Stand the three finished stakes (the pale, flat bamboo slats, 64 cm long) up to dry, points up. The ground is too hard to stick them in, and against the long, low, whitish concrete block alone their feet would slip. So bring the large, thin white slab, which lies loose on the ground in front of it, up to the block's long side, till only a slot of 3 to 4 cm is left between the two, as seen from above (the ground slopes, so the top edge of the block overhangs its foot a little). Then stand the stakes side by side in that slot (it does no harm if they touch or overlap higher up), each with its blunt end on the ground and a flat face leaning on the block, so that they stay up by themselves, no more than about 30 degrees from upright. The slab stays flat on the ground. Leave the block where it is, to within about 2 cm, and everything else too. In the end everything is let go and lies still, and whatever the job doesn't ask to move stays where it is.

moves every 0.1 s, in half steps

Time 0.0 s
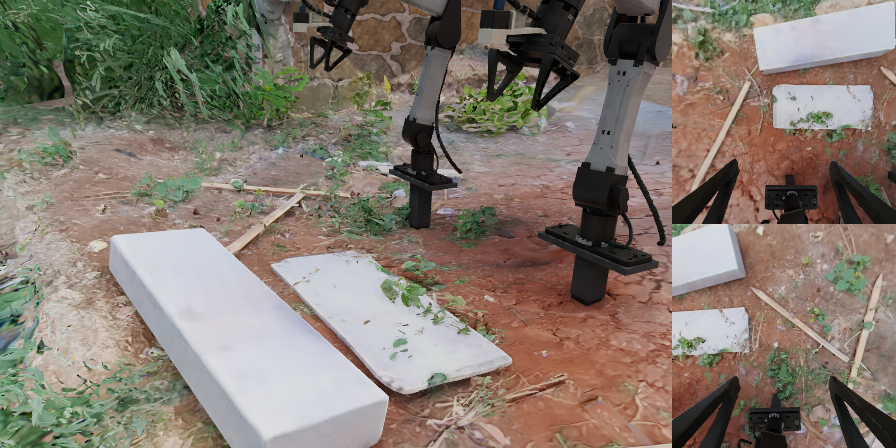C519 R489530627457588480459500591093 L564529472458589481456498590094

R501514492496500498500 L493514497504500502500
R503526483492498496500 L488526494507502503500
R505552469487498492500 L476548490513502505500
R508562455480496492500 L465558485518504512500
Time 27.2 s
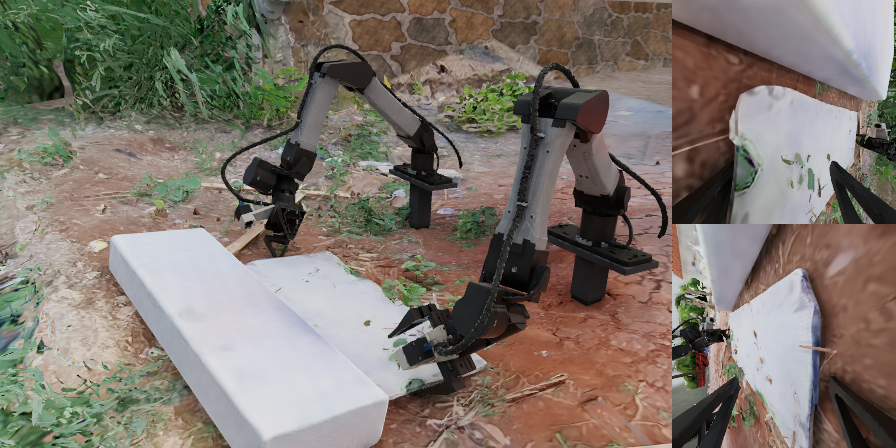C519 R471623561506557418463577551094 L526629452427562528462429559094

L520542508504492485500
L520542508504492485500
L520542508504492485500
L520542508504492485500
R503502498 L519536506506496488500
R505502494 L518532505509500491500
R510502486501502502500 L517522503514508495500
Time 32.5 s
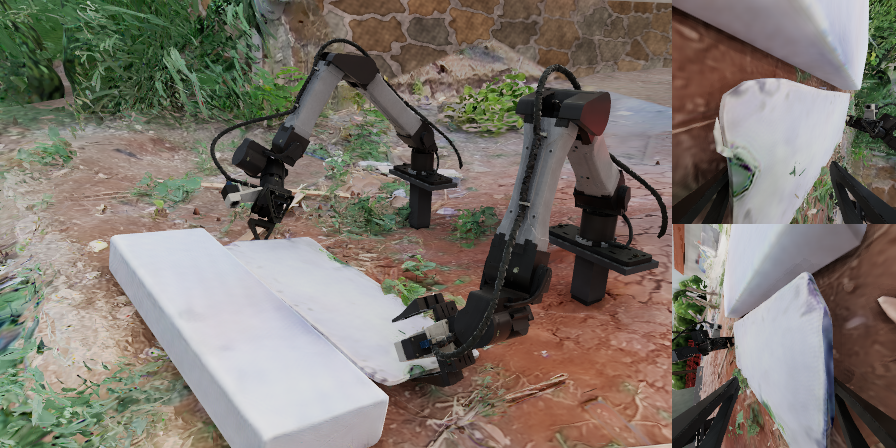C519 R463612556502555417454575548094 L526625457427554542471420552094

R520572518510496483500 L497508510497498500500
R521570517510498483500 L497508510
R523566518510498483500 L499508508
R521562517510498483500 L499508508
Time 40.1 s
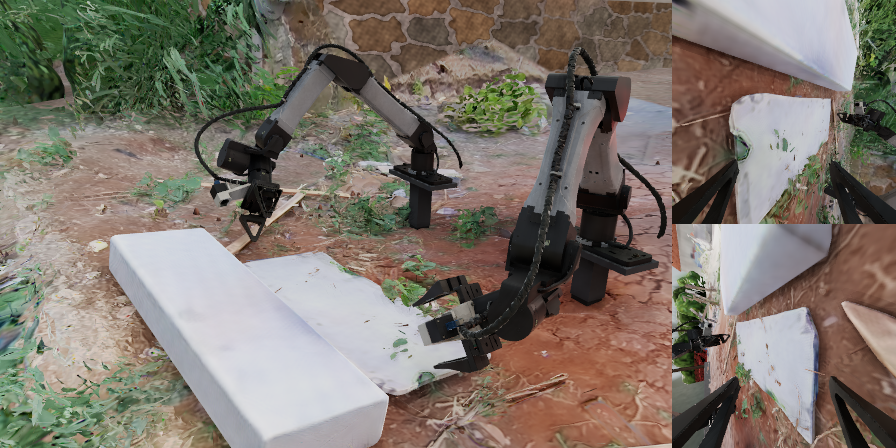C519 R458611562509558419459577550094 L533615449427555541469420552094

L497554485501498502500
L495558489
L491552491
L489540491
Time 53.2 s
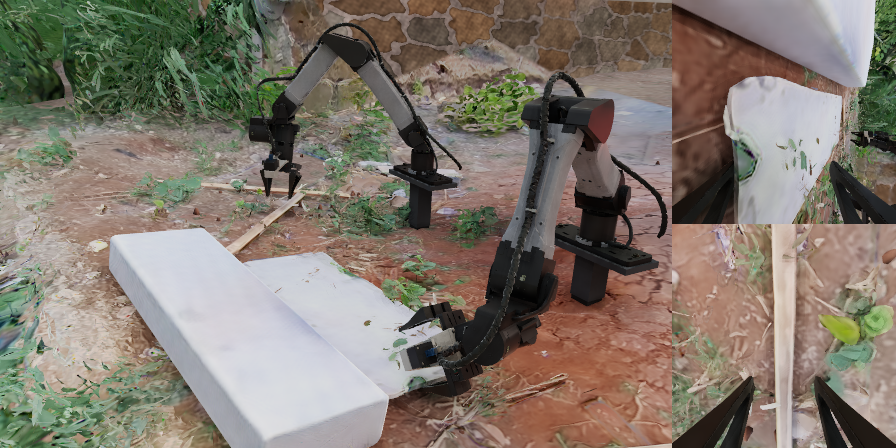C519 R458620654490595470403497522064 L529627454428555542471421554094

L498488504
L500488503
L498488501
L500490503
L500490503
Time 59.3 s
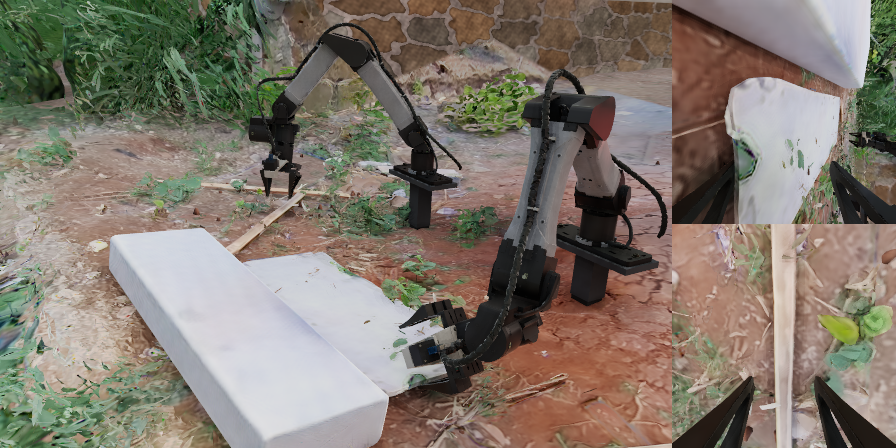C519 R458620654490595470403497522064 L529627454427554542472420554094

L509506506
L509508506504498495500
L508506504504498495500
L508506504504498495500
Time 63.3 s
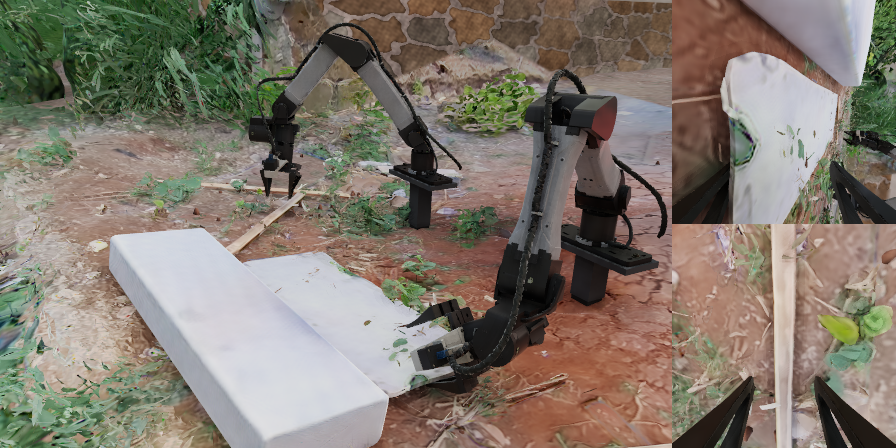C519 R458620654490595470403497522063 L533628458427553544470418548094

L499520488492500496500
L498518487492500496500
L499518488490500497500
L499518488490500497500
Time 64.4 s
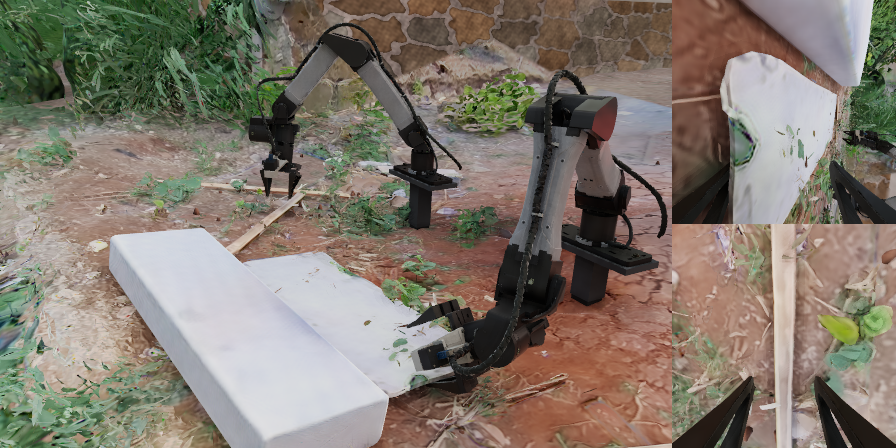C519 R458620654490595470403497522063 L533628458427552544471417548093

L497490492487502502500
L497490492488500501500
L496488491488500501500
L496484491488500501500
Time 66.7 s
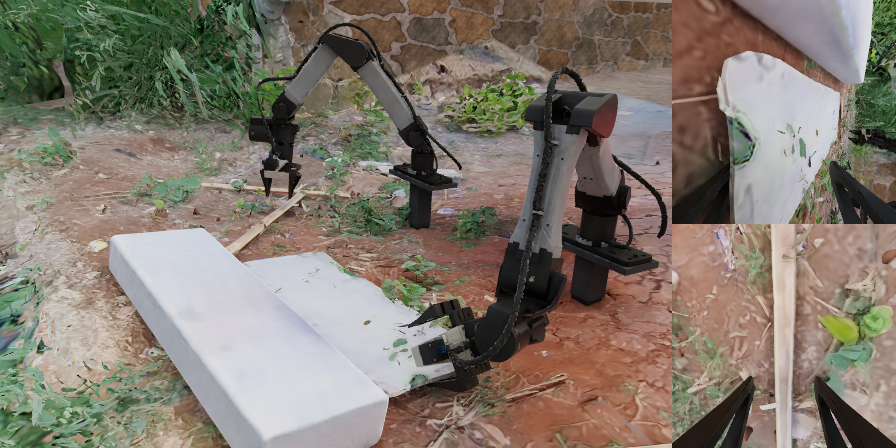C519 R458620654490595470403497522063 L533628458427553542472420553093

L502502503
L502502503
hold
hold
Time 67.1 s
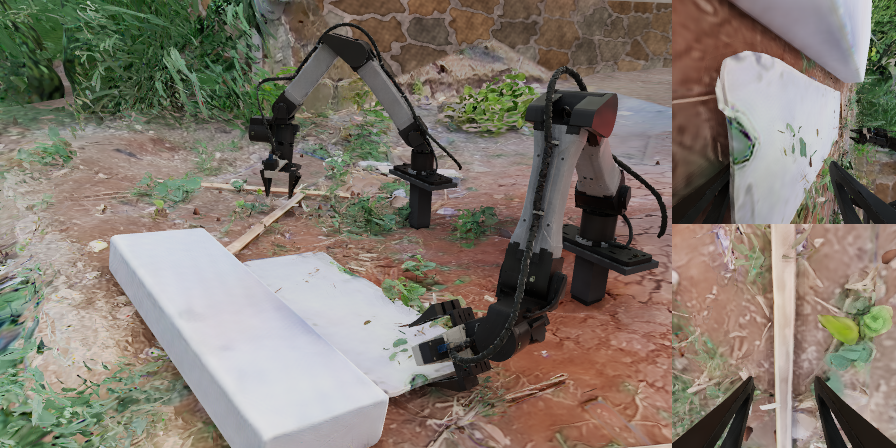C519 R458620654490595470403496522063 L533628458427553542473420554093

hold
R499512496 L505502497
R497526492 L509502491
R497550485 L515500480
R495568479 L520500469
R497568475 L527498454
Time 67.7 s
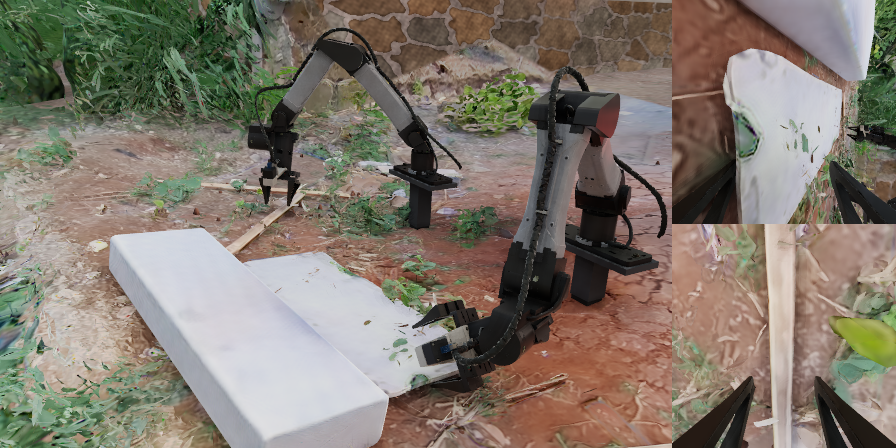C519 R457627653490595470403497523063 L535628457428555543472421554093

R497562475 L525496446
R496542481 L520492452
R495528486 L515490462
R498514490 L506478474
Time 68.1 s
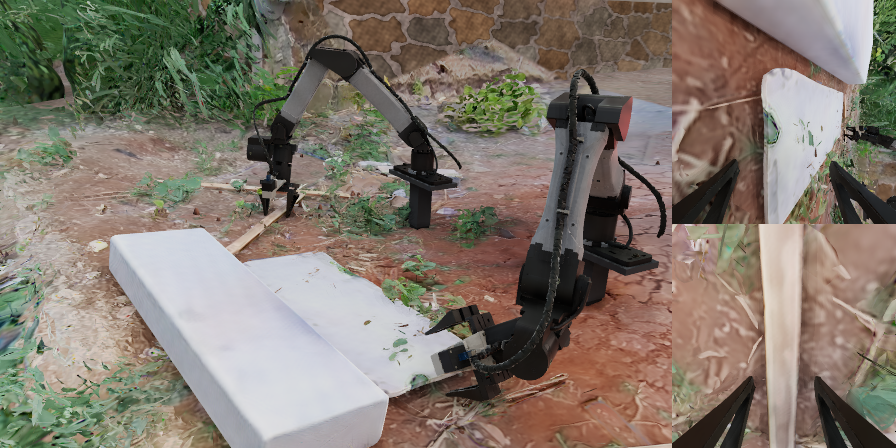C519 R457633651490595470403497523063 L539627450428556541471422555093

R501508492 L497466478
R504506492 L489456484
R507508493 L485450481
R509508491 L481444479499498506500
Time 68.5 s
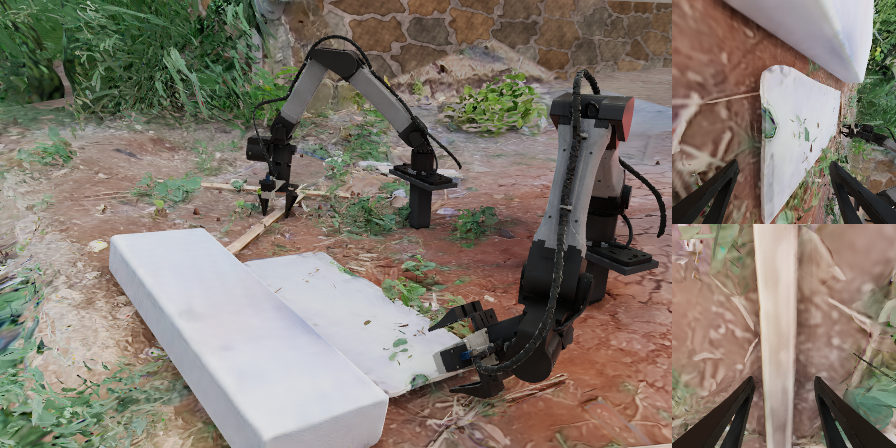C519 R456633651489595470403496523063 L540625450430556544469420552093

R509506491 L477438474496496508500
R510506493 L475438471494496509500
R509506496 L476444473497496510500
R504504499 L477450477499496508500
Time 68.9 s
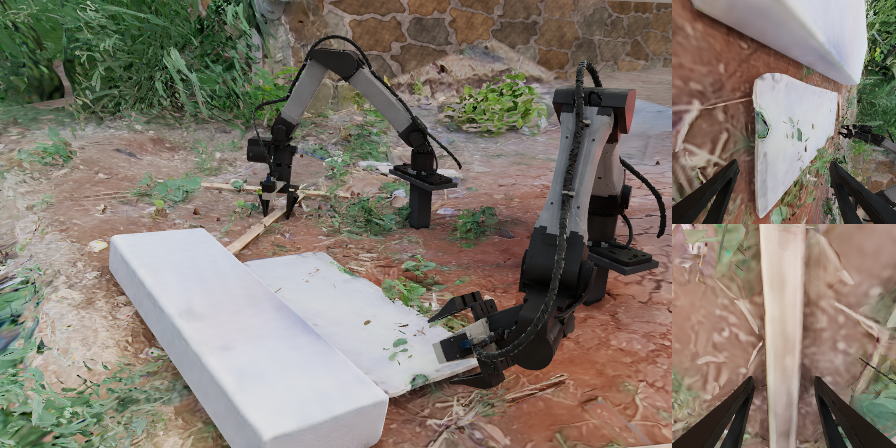C519 R457634650489595470403496523063 L539620448430556543469421553093

L477452477499498508500
L476448476499498508500
L474448474497496510500
L477452477495496511500
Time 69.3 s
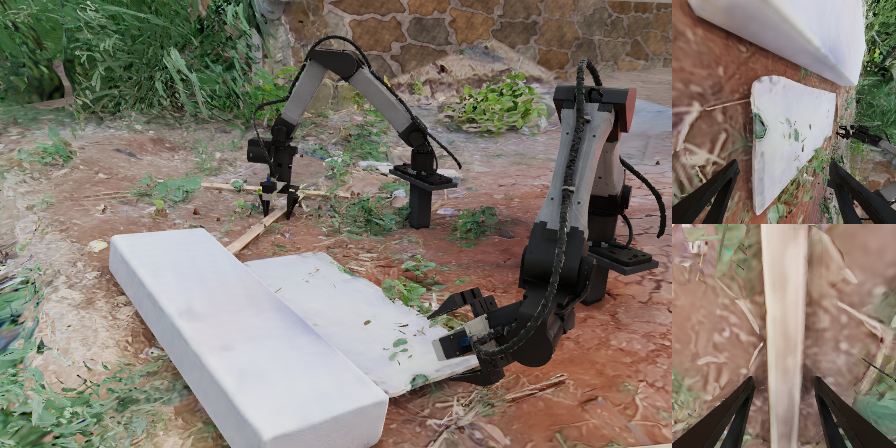C519 R457634650490595470403497523063 L539618447430556543469421552093

L479458481497498510500
L480464482497498510500
L481468484499498508500
L480468482497498510500
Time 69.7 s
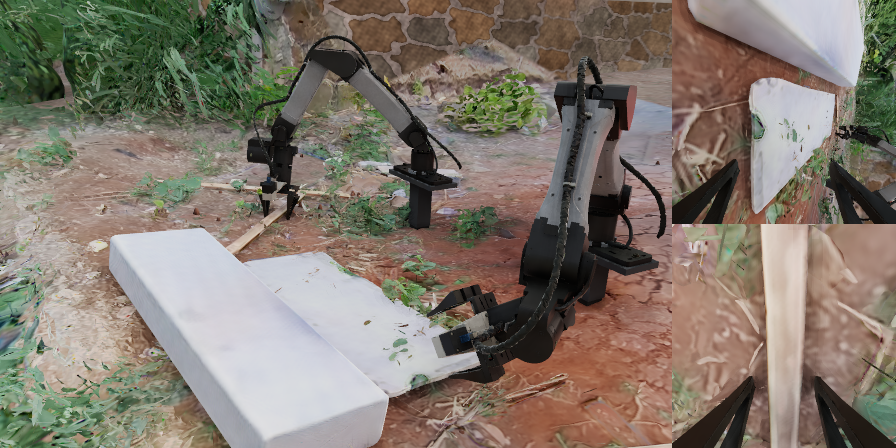C519 R457634650490595470403497523063 L539617447429556543469421552093

L481470484497498510500
L484474487499498508500
L488480494500500507500
L492490499
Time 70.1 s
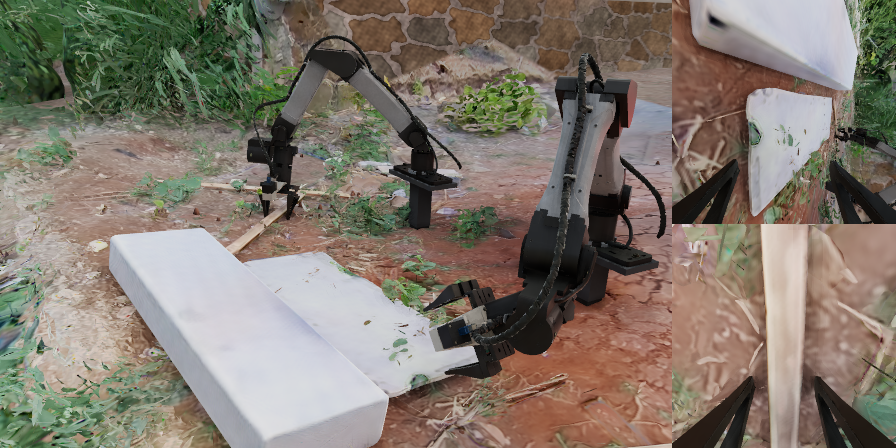C519 R457634650490595470403497523063 L537614445428555542470421553093

L497496502
hold
hold
hold
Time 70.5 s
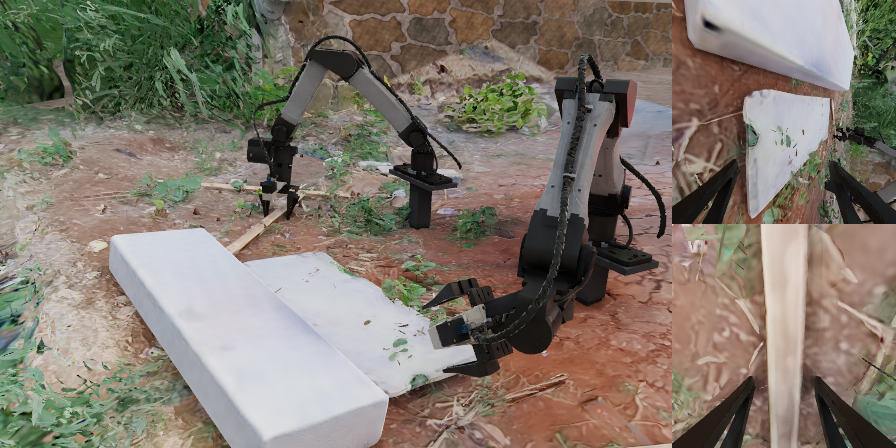C519 R457634650490595470403497523063 L536613445427554542471420553093

hold
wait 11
R500500500500500500460
R500500500500500500460
R500500500500500500460
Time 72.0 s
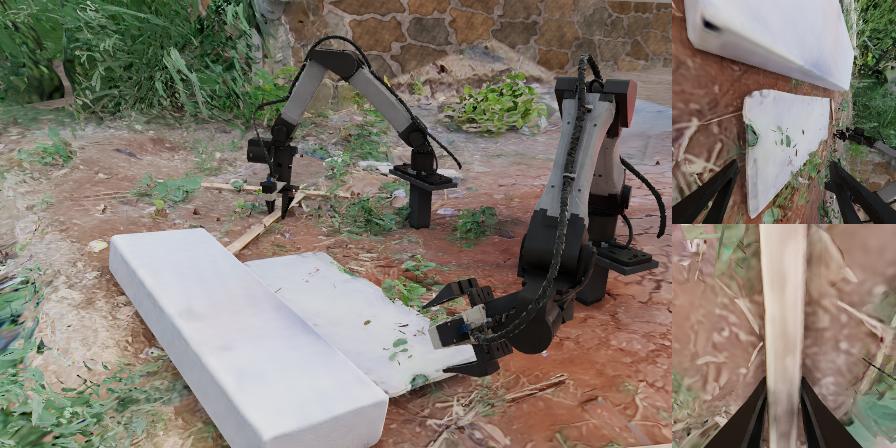C519 R457634650490595471403496523033 L536613445427554542471420553093

R500500500500500500468
R500500500500500500468
R500500500500500500468
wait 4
R500490500 L505502497500494497500
R500482500 L510502493502488496500
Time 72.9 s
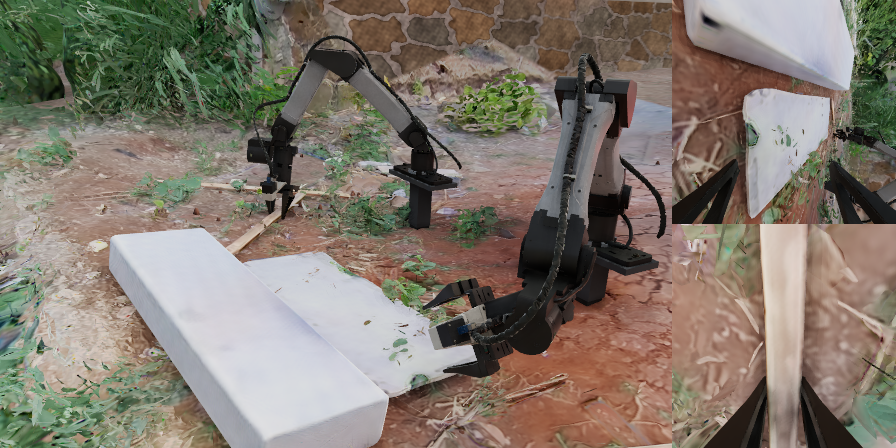C519 R457634650490595471403497523034 L536613445427554542471420553093

R500458500497500500490 L521500485505476489500
R500432500494500502490 L527492469504466485500
R499404498488500504490 L532486455503456483493
R488376496482500510490 L536488443503452481493
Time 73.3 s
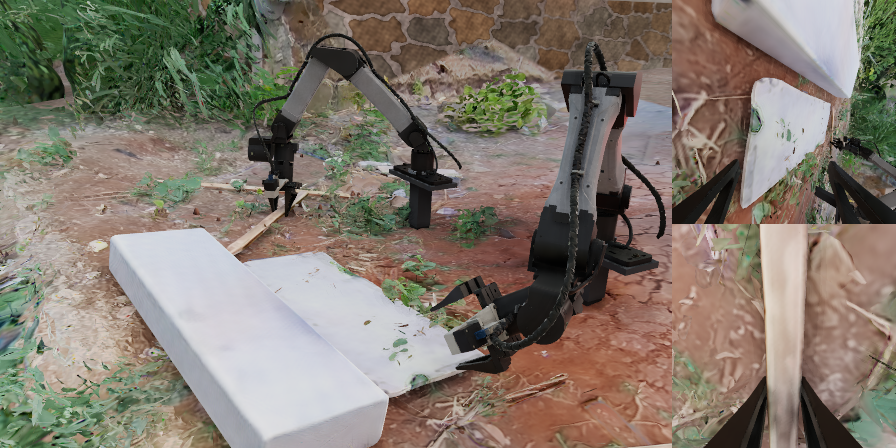C519 R460632649494595470403501523034 L541614447426556538461419544091

R481384494480498514490 L528492449501460484500
R481386477477500516490 L526496450503460483500
R486390459474500516490 L529498455503458481500
R492404454475500513490 L527498459503462483500
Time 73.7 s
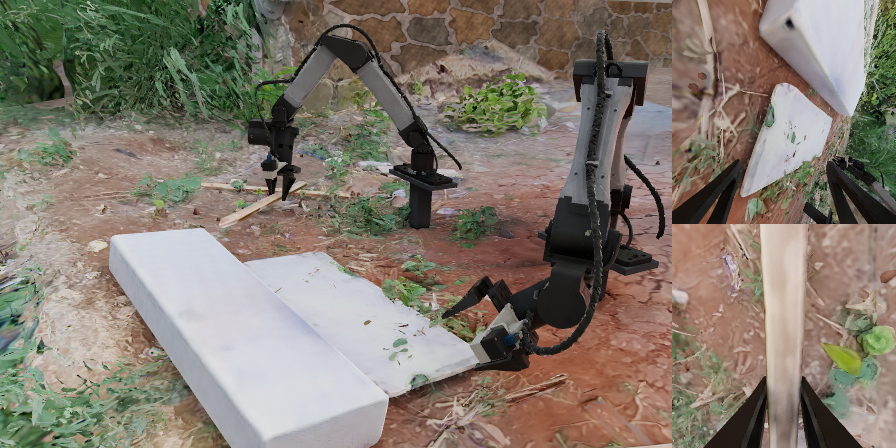C519 R458619648489593464403498524034 L546614443426562526446422531087

R495406437475502513490 L527494454503462483494
R499416418475504513490 L526494453501462484494
R503418403476506512490 L531496457503460483500
R493428424479504512490 L525496463501468487500
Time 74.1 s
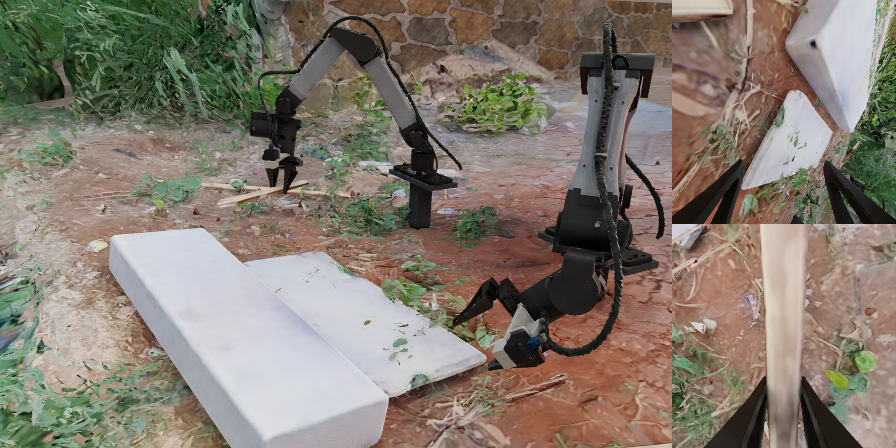C519 R460612638488590458403499524034 L550614441428567517436426520082

R484424428480508517490 L526496460501468487500
R481422428479510519490 L526496457500466486500
R486418417478510520490 L532496458501462484500
R483422427479506519490 L525494463499468488500
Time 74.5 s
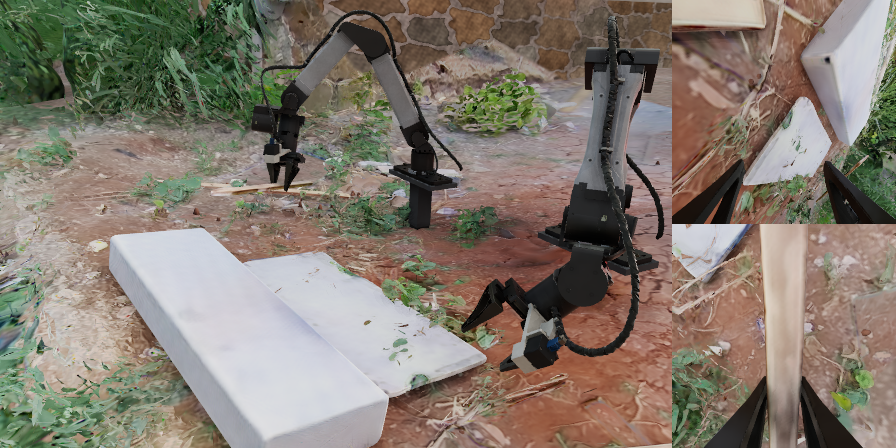C519 R462607628485588455404498527034 L554614439430571510430430509082

R479422424478506520490 L526494460501468487494
R479422424478508520490 L527496459500466486494
R485416413477508519490 L533496457501462484500
R484422425479506519490 L530494462501468487500
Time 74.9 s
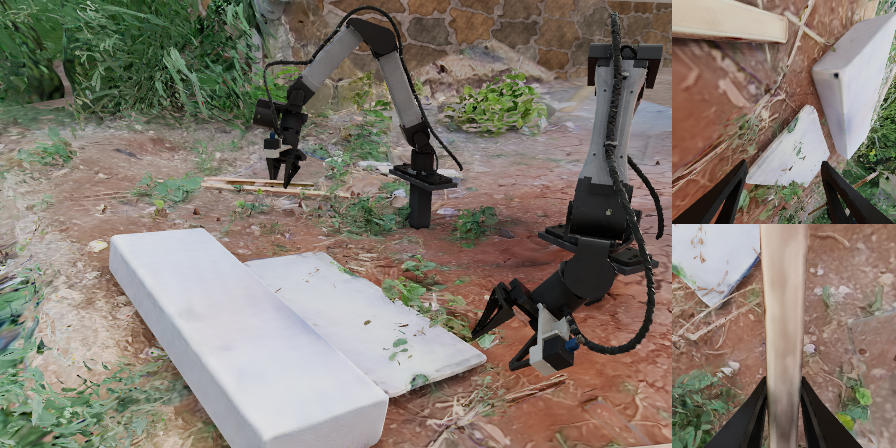C519 R462602618482586451405497530034 L557614437434575504425434499076

R482418425476506522490 L531494461501468487500
R482418425476508522490 L531496461500466486500
R485414413474508523490 L537496462503462483500
R482418425476506522490 L530496467501468487500
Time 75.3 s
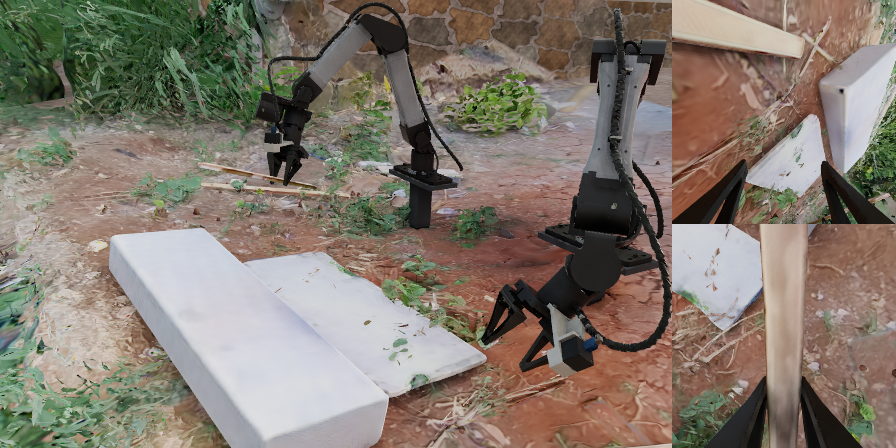C519 R463597608478582448406496533034 L560614434438579498422438488076

R480414426477508523490 L534496464502466486494
R479412424476510524490 L536498465503464483494
R482408412474510526490 L541496464505460482500
R481414428478506525490 L534496469501466484500
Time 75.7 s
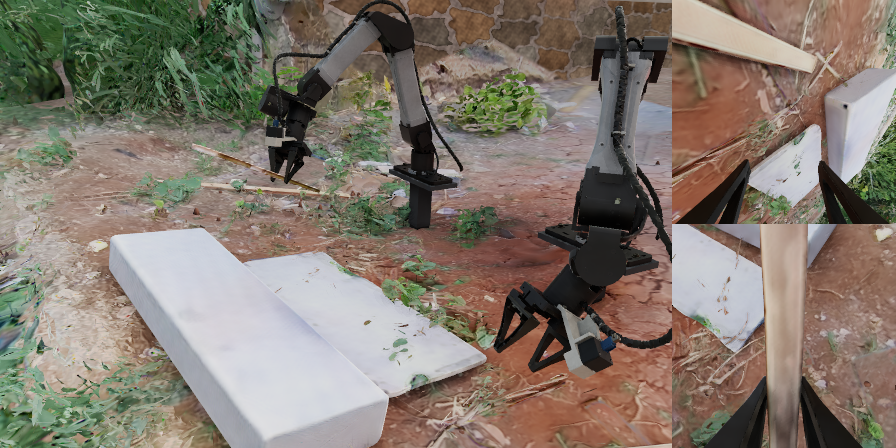C519 R465593598475579444407496536034 L563614432443582493421443478071

R475412430477508526490 L536494468502466486500
R475410430477510526490 L539496468501464484500
R478404416476512529490 L544496465505460482500
R479408429478508528490 L537496469502466486500
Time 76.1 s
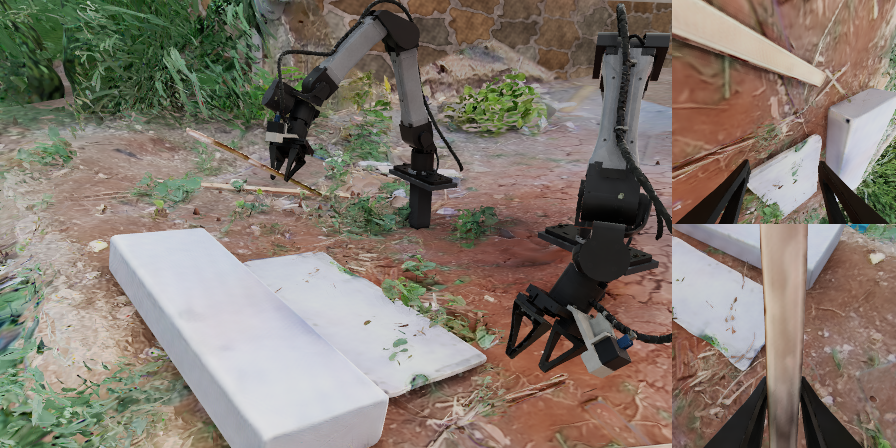C519 R466589586472575441408495538034 L568614430450586489421450465071

R477404428476510529490 L536494468501466484494
R472402429475512530490 L537492462501464484494
R474396418473514531490 L542488459502460482500
R477400428475510530490 L533486460498466487500
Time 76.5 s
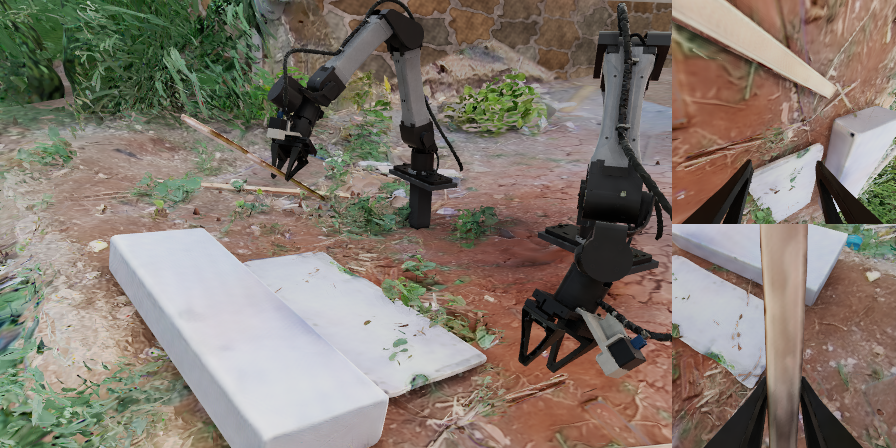C519 R467586578468573440409494541034 L571615430456589488422456455065

R476392427471510532490 L535486459498464487500
R472384425470512533490 L537488459500462486500
R471376410466514536490 L542488456500460483500
R472380422467510533490 L536488458499466484500
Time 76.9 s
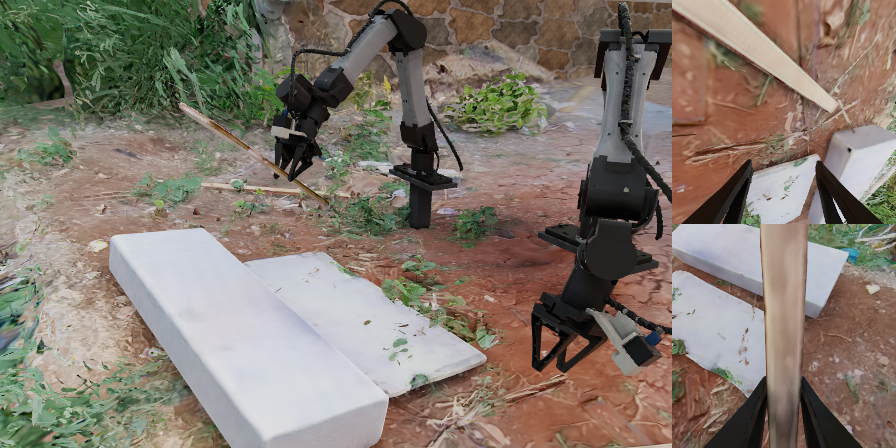C519 R470583567464569438411493544034 L575614427464592484427462444065

R468374420465512534490 L538492461499466484500
R463370416464514535490 L541498464502462482500
R461378430465512534490 L536500468500468486500
R469378417464510535490 L539502465501466484500
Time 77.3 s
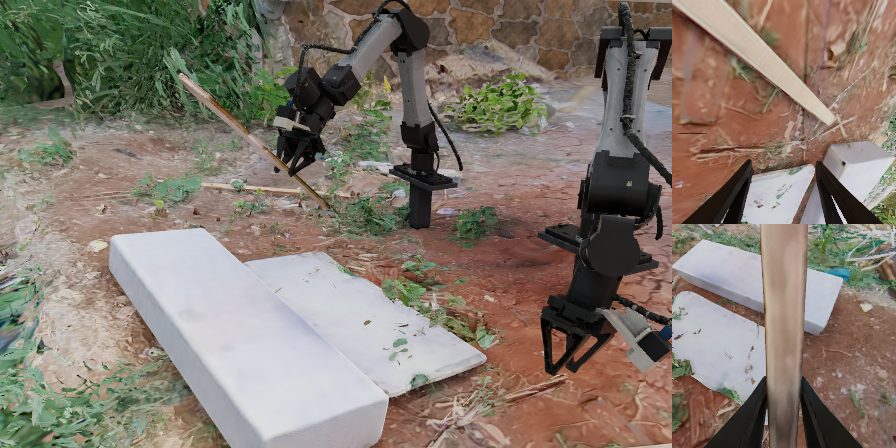C519 R471577558458563435412490547034 L578613424471594482432466435065

R465394439469510529490 L535506473501472487500
R468394427467512530490 L538510471503468483500
R474388414463512531490 L543516470505464482500
R478380398460514533490 L547520467508460480500
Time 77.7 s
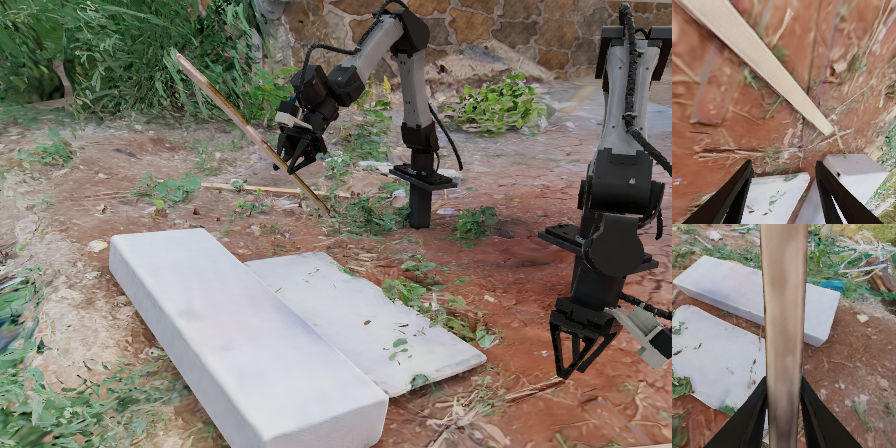C519 R471575551454559434414489550034 L580613423476595480437469429065

R476384417461512532490 L543520475506466481500
R474380418459514531490 L547522477506464481500
R471376417457518533490 L548522478508462480500
R474372404454520535490 L552522473507458478500
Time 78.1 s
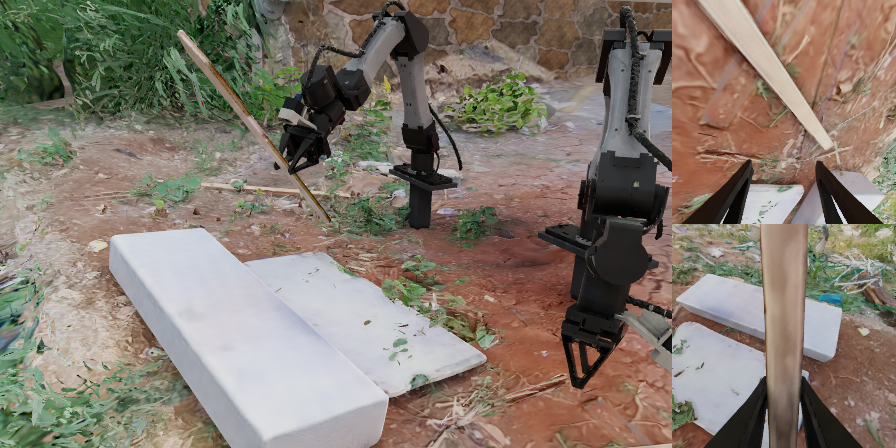C519 R473571538448551432417487554034 L584614420485597481446476420065

R478378423456514531490 L544520476506466481500
R477386450461512528490 L538516485503474483500
R473382448456514528490 L540518484505472482500
R474376428451518532490 L547520479507466478500
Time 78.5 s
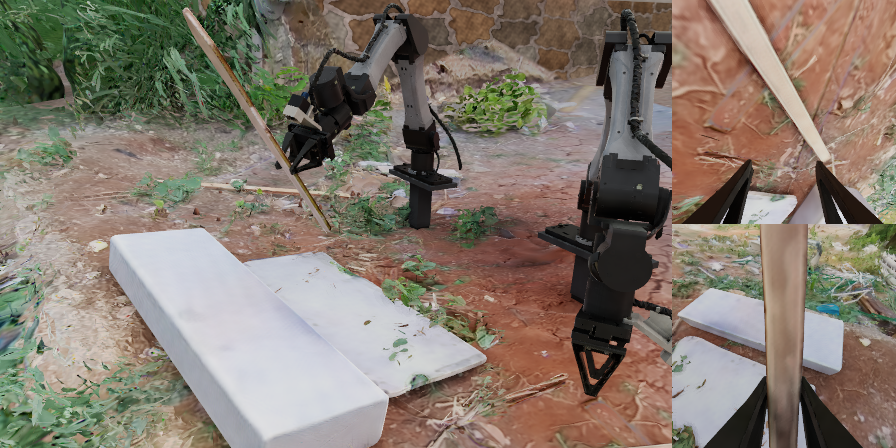C519 R473569530443544431419486558034 L586615418491598482453480414065

R481370406446520535490 L552522473508460477500
R489376425453514531490 L548520481506468481500
R490372426447516532490 L553522485507464478500
R484368428441522534490 L557524484510458476500
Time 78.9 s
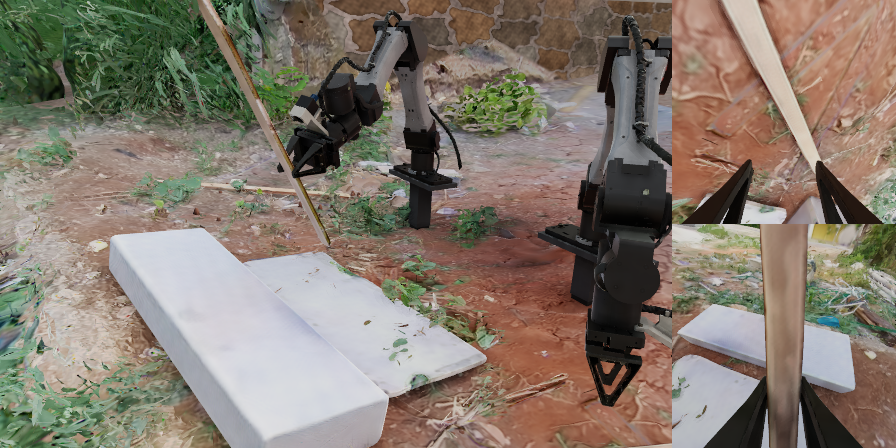C519 R476567519439536429421485560034 L590615416497599484462484409065

R479368432441522534490 L555524481510460476500
R486376432435524536490 L561524479510454473500
R490378434432524538490 L569524483513448469500
R478382437425526540490 L573526483514444468500
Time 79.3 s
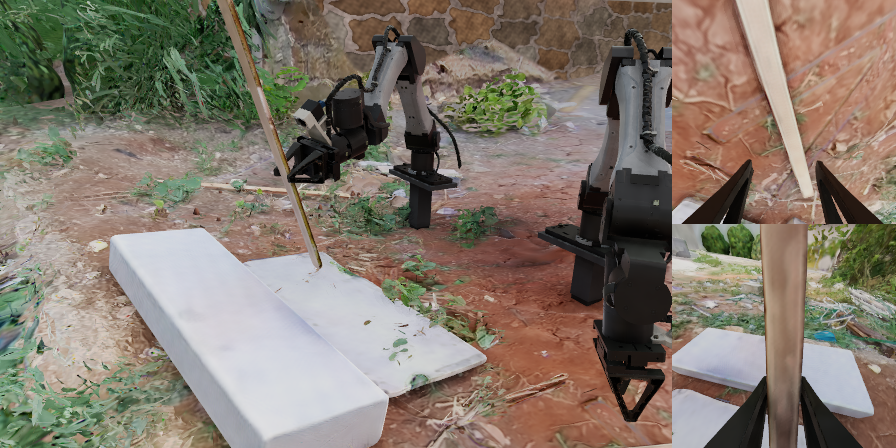C519 R475566505430516431429486569034 L594617411508599489480491403065

R473392448425526540490 L576528486515444465500
R463398465432524535490 L569524498515454470500
R460400477441520531490 L558520506513464474500
R462398488450516526490 L550516512511474478500
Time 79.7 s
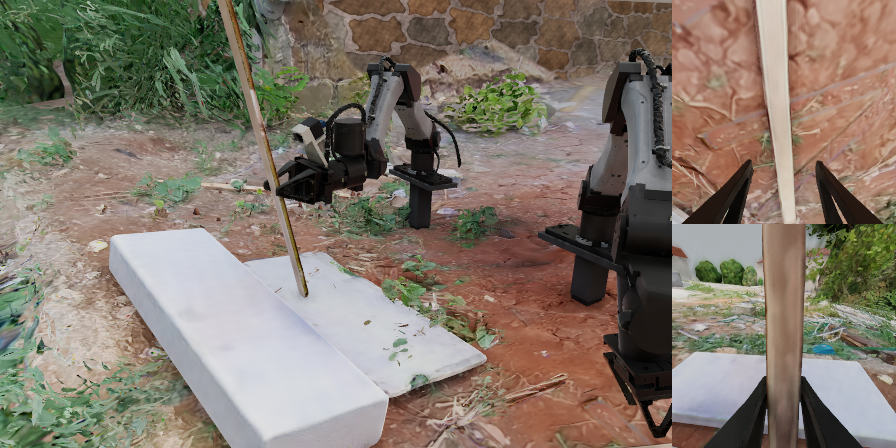C519 R471569496424500435436490576034 L599619409516599495496496400065

R473396497454510522490 L540514508508480480500
R477404502459508519490 L536514506506484484500
R477412506464506515490 L533514506504488485500
R478418503466506514490 L531514505504490485500
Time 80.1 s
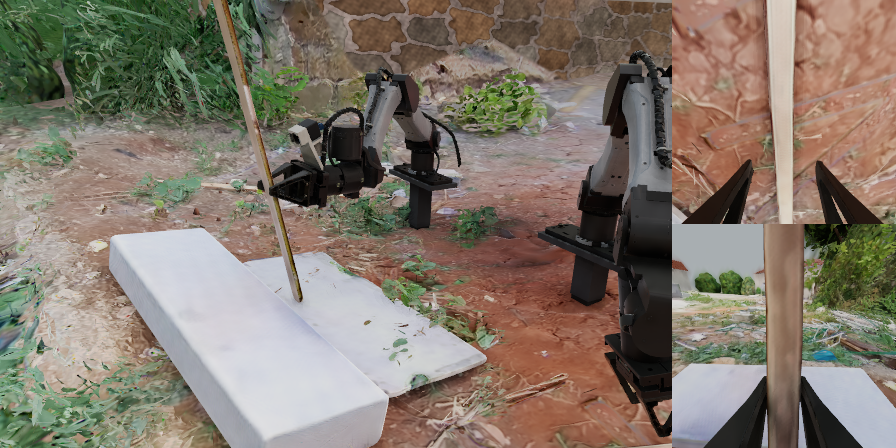C519 R469567493423492437438492578034 L601619409519598498501497400065

R479424505469504515490 L531514505504492485500
R477428506470504513490 L529514504504492485500
R480428509471504511490 L525512504504492488500
R480430509471504511490 L518508502501494492500
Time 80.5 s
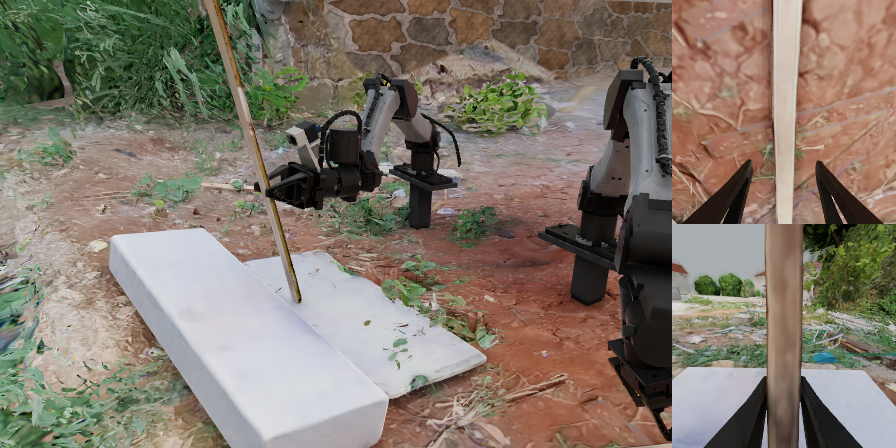C519 R467568492422490438438493578033 L603621410524597500504499400065

R480434509472504510490 L508502501
R482432510472504510490
R485432510474504511490
R486432512475502510490
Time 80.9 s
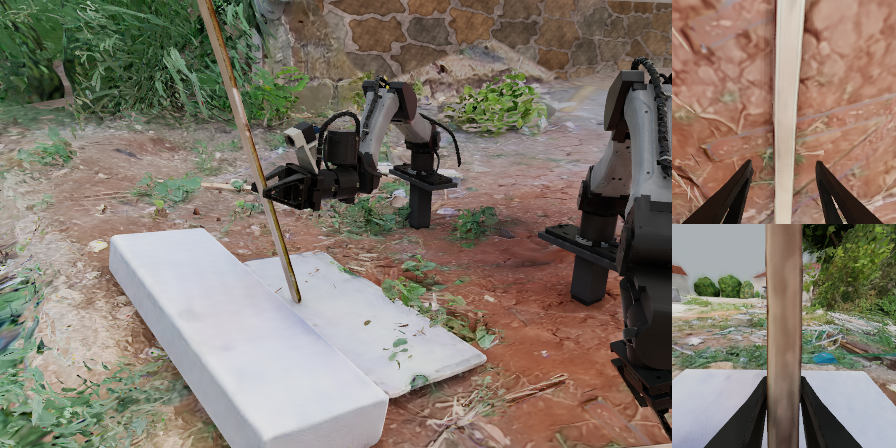C519 R466568491422490438439493579033 L605621410526597500505499400065

R489432512475502510490
R489432512474502508490
R489432512475502510490
R489432512475502510490
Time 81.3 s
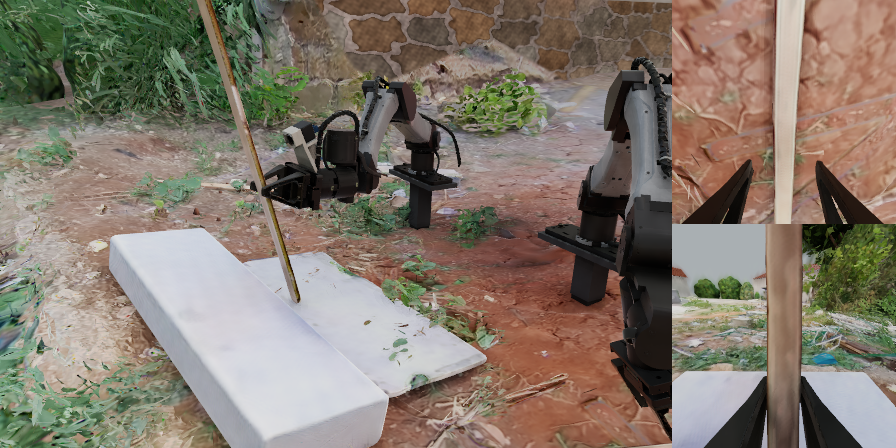C519 R466566491422488439439494579033 L605621410526597500505499400065

R491438511477502509490
R497454510483502507490
R503470505489500505490
R506486501
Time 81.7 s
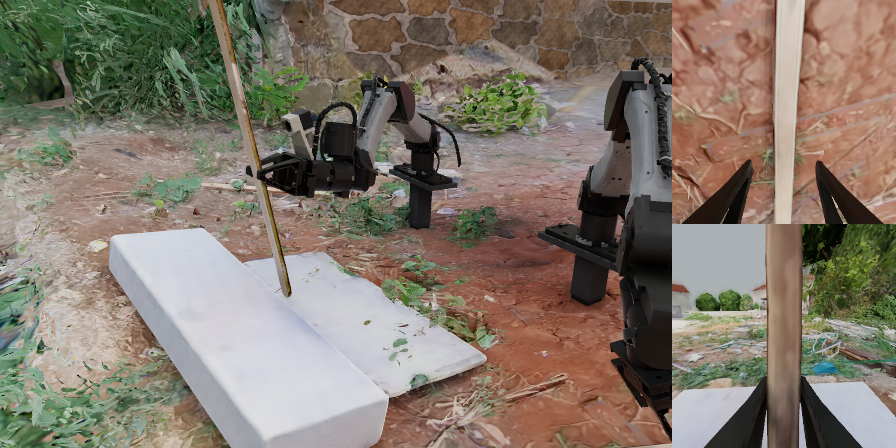C519 R464560493422480441440499580033 L605621410526597500505499400065

R504494499
hold
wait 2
R499504498501500502490 L502512499
R495506496498500504490 L506524498
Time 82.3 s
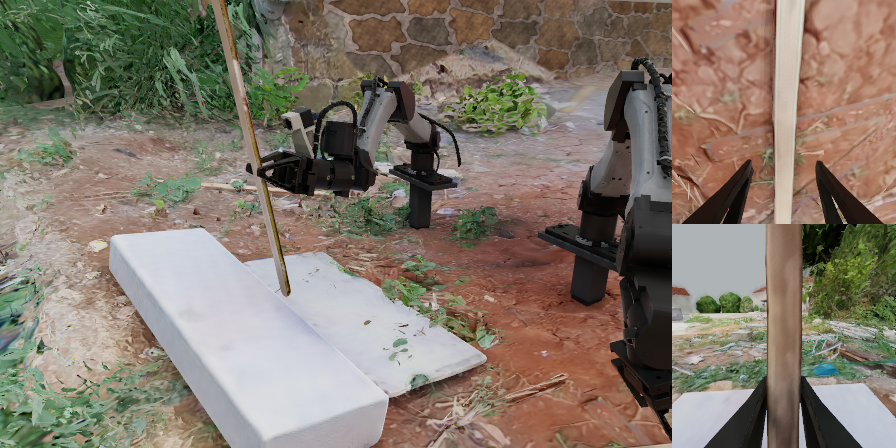C519 R464559493422479441440500580033 L605621410526597500505499400065

R493514493494500512490 L510550498
R490520490491500516490 L517572500
R493526490495500513490 L517564503
R491534494498500511490 L518558505500502500500
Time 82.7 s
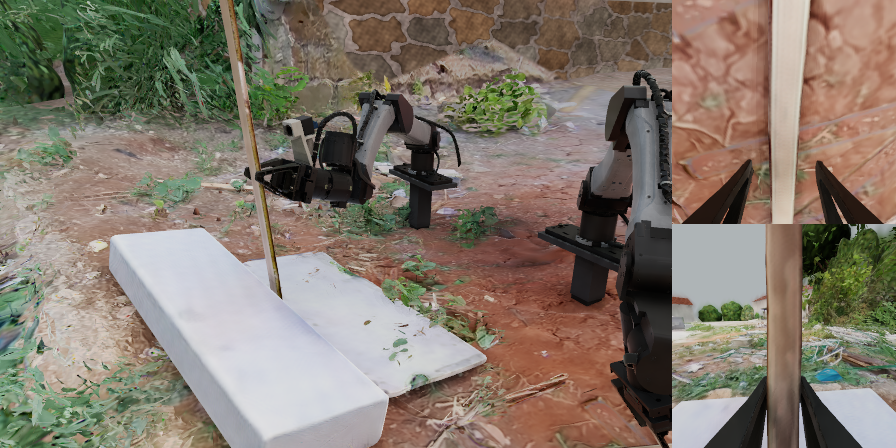C519 R464561491423472443440501580033 L606628410526597500506499400065

R489528495498502511490 L517548500
R490524497497500510490 L513540498
R492530499500500507490 L514536500
R494536499 L512526504
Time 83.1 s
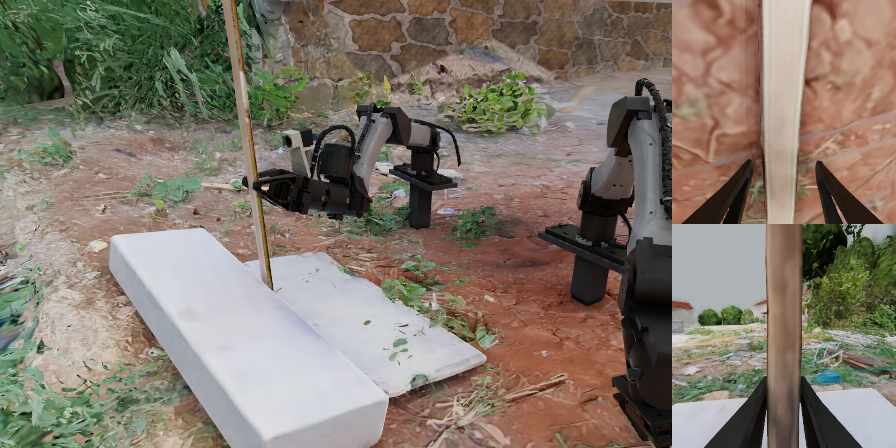C519 R462565491424468444440501580033 L607634409525597499505497400065

R496534498506500501490 L511516505
R496530498 L507512507
R496528498 L509512509
R496530498 L509512509
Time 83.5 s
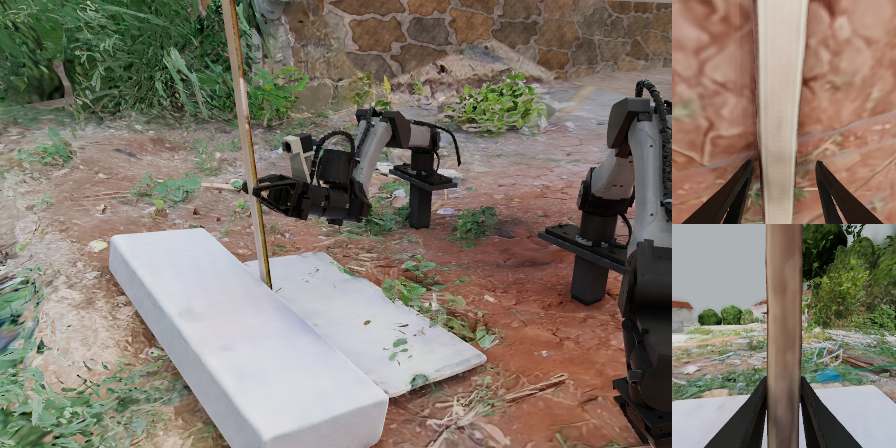C519 R462567491424467444440501580033 L607634408525597498505496400065

R496534498 L510512510
R496538498507500500490 L509510509
R496542498509500499490 L507508507
R495542496510500498490 L505506504
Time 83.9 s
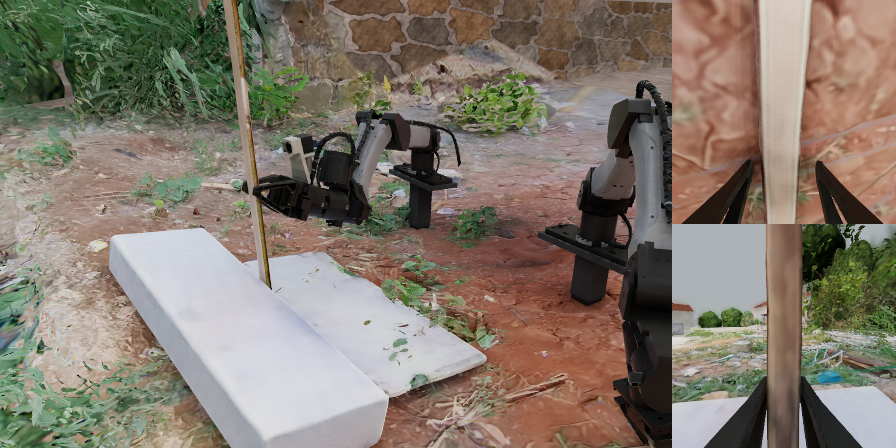C519 R462567491424466444440502580033 L607635409525597498504497400065

R495542496510500498490 L505504504
R495542496510500498490 L503504505
R495542496510500498490 L503504505
R495542496510500498490 L503504505
R495542496510500498490 L503504505
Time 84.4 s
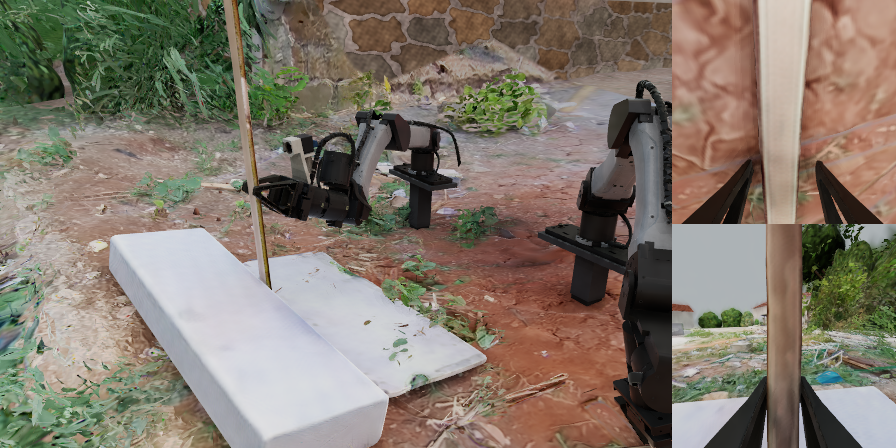C519 R462567491424466444440502580033 L607635409525597498504497400065

R495540496509500496490 L503504505
R495540496509500496490 L503504505
R495540496511500495490 L503504505
R495538496511500495490 L503504505
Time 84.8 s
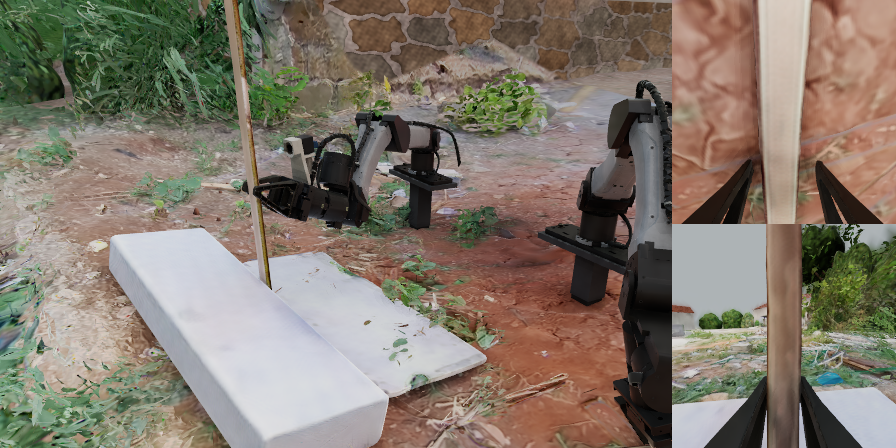C519 R462567491425464445440502580033 L607635409525597498504497400065

R495538496511500495490 L503504505
R495538496511500495490 L503504505
R495536496511500495490 L503504505
R495536496511500495490 L503504505
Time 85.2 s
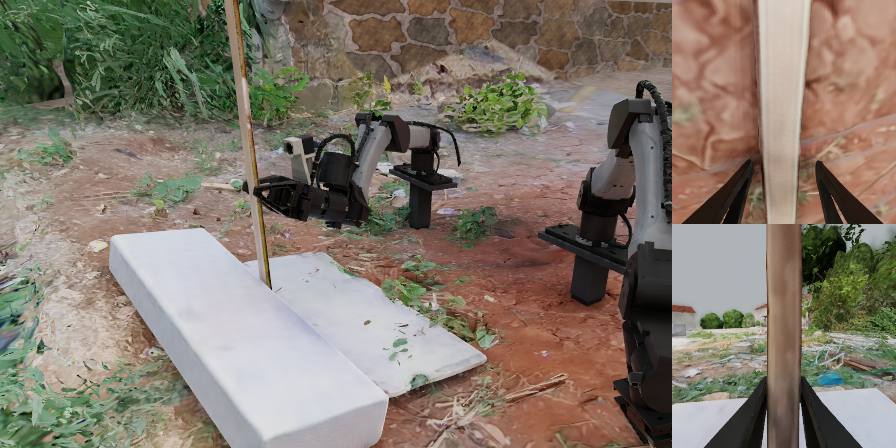C519 R463567491425464444439502580033 L607635409525597498504497400065

R493536497511502495490 L503504505
R490532497511502492490 L503504505502498499460
R488530494512502489490 L503504505502498499460
R479530488516502484490 L503502500500500500460
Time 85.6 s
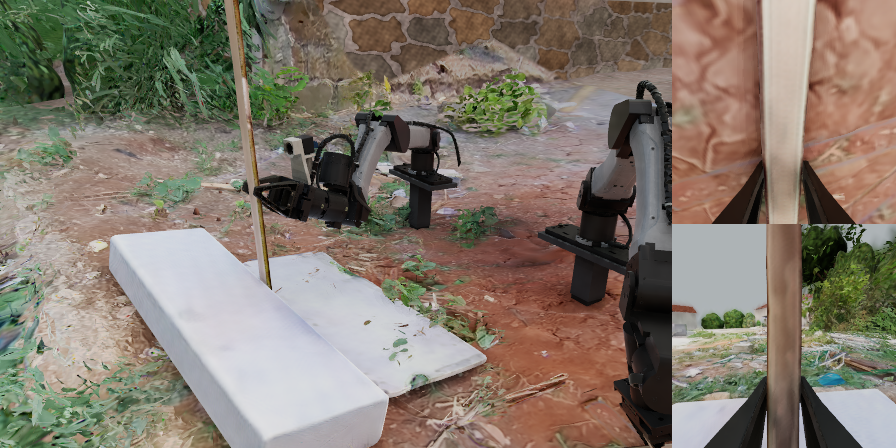C519 R463567490426464443439501579033 L608635409525597499504498400039

R473528482519502479490 L501502502500500500463
R475528481519502479490 L501502502500500500463
R477526482521502481490 L501502502500500500463
R479524483521502481490
